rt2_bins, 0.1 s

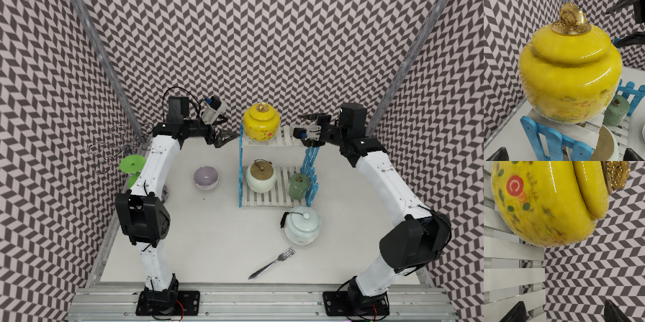R 476 -134 347, 72 62 -32, 45 -6 89, 61. L 477 108 335, 37 -88 -30, -92 -39 1, 88. Camera -130 65 882, 64 0 -77, 0 -100 0

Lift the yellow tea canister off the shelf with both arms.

0 128 127 128 127 128 128 88 128 128 128 128 128 128 12
